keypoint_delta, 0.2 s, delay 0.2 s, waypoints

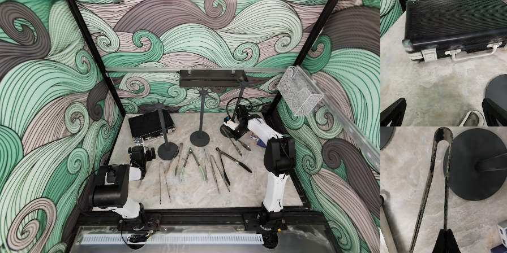R 284 798 596, -8 95 30, 77 -13 62, 3. L -284 823 506, -16 51 85, 98 1 18, 94. Camera 887, 0 76 65, 100 0 0

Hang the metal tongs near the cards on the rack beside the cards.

R461442469535462587531454572
